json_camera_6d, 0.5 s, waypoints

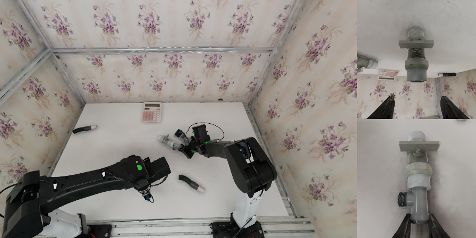R 13 157 867, -61 19 77, 52 -64 57, 25. L -177 205 688, -31 2 95, -90 32 -30, 62. Camera 791, 1 -64 -77
{"right": {"position": [0.013, 0.157, 0.867], "rotation": [-0.597, -0.746, -0.297, 0.517, -0.640, 0.568], "gripper": 0.025}, "left": {"position": [-0.177, 0.205, 0.688], "rotation": [0.311, 0.947, 0.077, -0.900, 0.320, -0.296], "gripper": 0.062}}

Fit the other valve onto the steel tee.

{"right": {"position": [0.013, 0.157, 0.867], "rotation": [-0.597, -0.746, -0.297, 0.517, -0.640, 0.568], "gripper": 0.000}, "left": {"position": [-0.185, 0.230, 0.740], "rotation": [0.310, 0.948, 0.077, -0.904, 0.318, -0.287], "gripper": 0.063}}
